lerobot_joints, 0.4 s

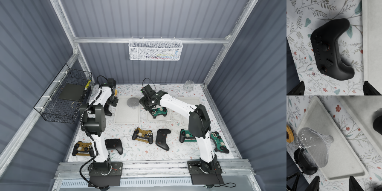R joints 44 123 107 -42 0 87, 395 74 139, 38 38 -84, -57 -62 -54, 41. L joints -2 114 94 -59 -19 10, 426 343 120, 21 32 -92, -13 -93 -35, 82. Camera -118 78 867, 64 -1 -77, -2 -100 0
{"right_j1.pos": 43.9, "right_j2.pos": 123.2, "right_j3.pos": 107.5, "right_j4.pos": -41.6, "right_j5.pos": 0.0, "right_j6.pos": 86.6, "right_grip.pos": 43, "left_j1.pos": -2.1, "left_j2.pos": 113.5, "left_j3.pos": 94.5, "left_j4.pos": -58.8, "left_j5.pos": -18.6, "left_j6.pos": 9.5, "left_grip.pos": 86}

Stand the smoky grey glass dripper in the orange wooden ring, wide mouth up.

{"right_j1.pos": 40.1, "right_j2.pos": 112.9, "right_j3.pos": 92.4, "right_j4.pos": -41.0, "right_j5.pos": -2.3, "right_j6.pos": 77.0, "right_grip.pos": 44, "left_j1.pos": -3.6, "left_j2.pos": 109.5, "left_j3.pos": 92.8, "left_j4.pos": -58.3, "left_j5.pos": -14.9, "left_j6.pos": 19.4, "left_grip.pos": 85}
